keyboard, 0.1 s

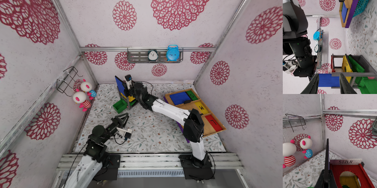R -125 476 486, -69 8 72, 72 -1 69, 6. L -95 562 283, 67 0 74, 0 100 0, 39. Camera 800, 0 77 64, 100 0 0

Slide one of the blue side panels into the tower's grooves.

R> f3 x5
